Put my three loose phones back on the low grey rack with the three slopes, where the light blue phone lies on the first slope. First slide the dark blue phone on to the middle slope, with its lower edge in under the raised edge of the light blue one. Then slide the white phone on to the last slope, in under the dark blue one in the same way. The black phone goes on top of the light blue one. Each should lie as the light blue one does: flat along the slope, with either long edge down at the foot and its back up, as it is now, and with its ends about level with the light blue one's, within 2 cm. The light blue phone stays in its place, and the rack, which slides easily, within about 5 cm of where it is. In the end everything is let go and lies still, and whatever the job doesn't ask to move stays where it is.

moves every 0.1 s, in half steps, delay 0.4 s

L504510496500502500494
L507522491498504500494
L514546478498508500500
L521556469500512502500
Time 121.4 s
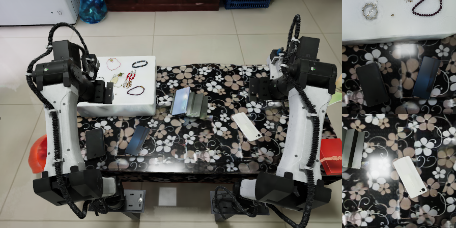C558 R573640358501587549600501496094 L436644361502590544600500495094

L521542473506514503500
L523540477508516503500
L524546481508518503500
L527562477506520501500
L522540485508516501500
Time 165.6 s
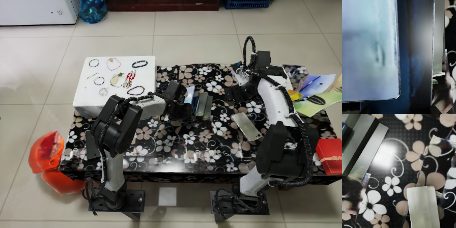C558 R563676381489592539596499529094 L517709380555581522583449477052

L498510498
L498510498
L498510498
L498510498
L498510498
L496510498
L496508498
L496508496
L496508496
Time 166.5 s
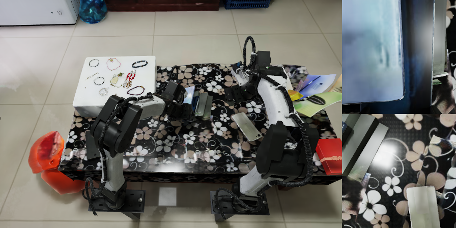C558 R563676381489592539596499529094 L517709380556580523583449476052

L496508496
L496508496
L496508496
L496508496
L496508496
L496506496
L496506496
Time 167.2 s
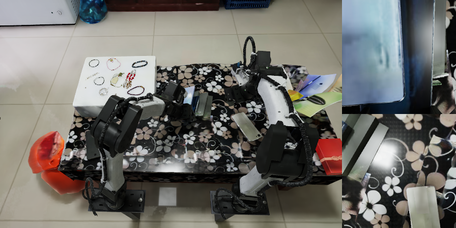C558 R563676381489592539596499529094 L517709380556579523582449476052

L496506496
L496506496
L498506496
L497506494
L497506494
L496506496
L498506496
L497506494496500502523
L497506494496500502523
L496506496496500502520
L496506496
L494506497
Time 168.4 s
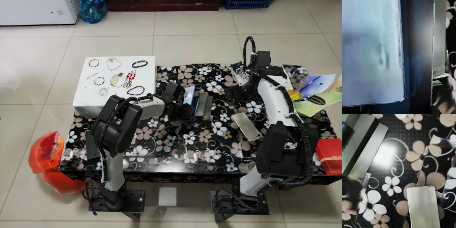C558 R563676381489592539596499529094 L517709380556579523582449476053

L494506497
L492500487498498502500
L493494473500496502500
L489490457500494502500
L492480449502492504500
L509480443499494506500
L519484441495494509500
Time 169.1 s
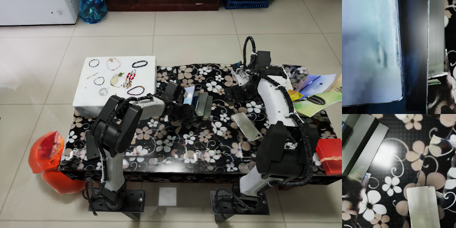C558 R563676381489592539596499529094 L517710379557579523582448475073

L534500464489494511500
L540516479486492514500
L535520504486492514500
L529520523486492514500
L506524536488490516500
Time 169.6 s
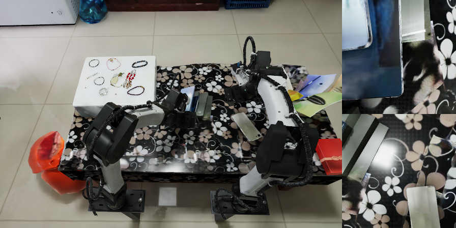C558 R563676381489592539596499529094 L520707368559578520580447473073

L491524539490490515500
L485522542489492513500
L485520546491494511500
L487518548493494509500
L491516543493496509500
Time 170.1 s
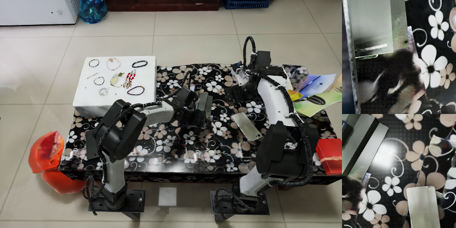C558 R563676381489592539596499529094 L529706370558579517580447473073

L492516535493498509500
L494516531493498509500
L490518521493498509500
L489520511493496509500
L482504504501494506500
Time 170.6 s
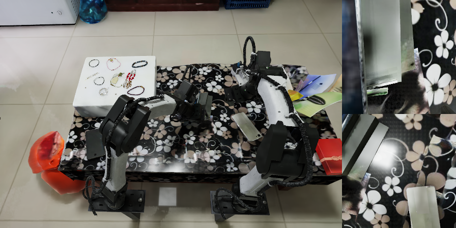C558 R563676381489592539596499529094 L530707378558580517581447475073

L478490499506492503500
L470490487508490503500
L466486484510488503500
L473478491512486503500
L480480502510486503500
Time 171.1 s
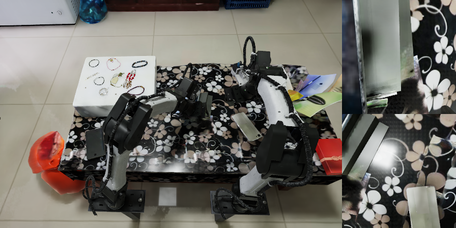C558 R563676381489592539596499529094 L530707379558580516581447475073

L482484504508486503500
L484490500507486505500
L481492494507488505500
L487494495505492505500
L496498496500496504500
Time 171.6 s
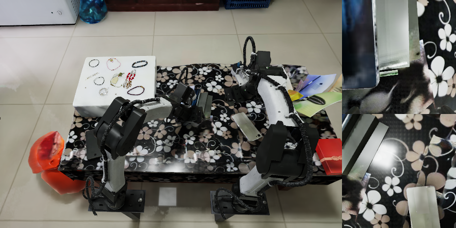C558 R563676381489592539596499529094 L526706375558579520581447475073

L500500498
hold
hold
hold
hold
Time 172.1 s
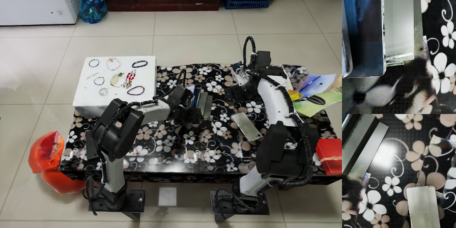C558 R563676381489592539596499529094 L524707373558579521581447475073

hold
L496500502500496504500
L494498503
L496498502
L496498502
L496498500
L496498500
L496498500
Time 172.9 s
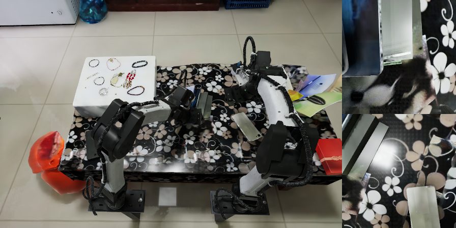C558 R563676381489592539596499529094 L524707373557579521582448476073

L496498500
L496498500
hold
hold
hold
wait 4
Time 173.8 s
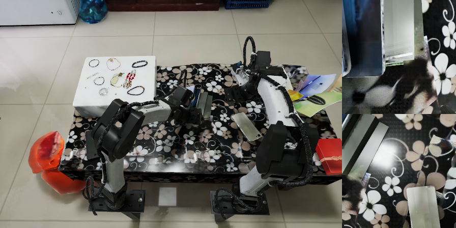C558 R563676381489592539596499529094 L524707373556580522582449476073

hold
hold
hold
L502498502
R507506493 L500486502500500500521
R513512486498498498500 L500474502500500500521
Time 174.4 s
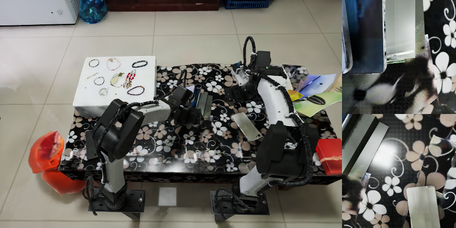C558 R563676381489592539596499529094 L524707373556580521583449476073

R530526468498496498500 L500444504502500500512
R547532456498492496500 L499420506
R538520465502494496500 L499434506
R536506466507490495500 L484452498500498502500
R536502466512486497500 L469478490497496506500
R545512456510486497500 L458486487497494508500
